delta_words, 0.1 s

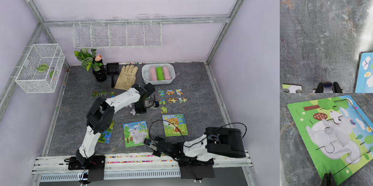R 50 951 244, -68 60 41, 33 -24 91, 0. L 3 918 442, 3 100 3, 10 3 -99, 12. Camera 970, 0 85 53, 100 0 0

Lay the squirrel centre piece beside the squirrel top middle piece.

R right 1 down 2 near 1 tipright 1 L right 3 down 14 away 34 tipnear 2 cw 3 tipleft 2 close 12
